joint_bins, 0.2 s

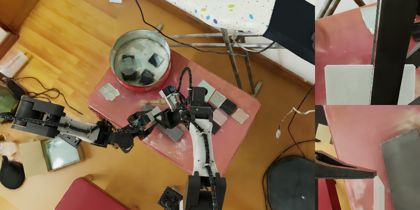R joints 29 105 75 -52 -46 -26, 256 -31 119, -26 69 -68, 76 -29 -59, 50. L joints -71 98 31 41 -46 -15, 238 -11 97, 88 -36 -30, -40 -91 -7, 51. Camera 112 -111 1038, 18 12 -98, 54 -84 0

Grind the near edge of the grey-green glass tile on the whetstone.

130 129 125 134 128 131 133 128 128 128 128 128 128 98
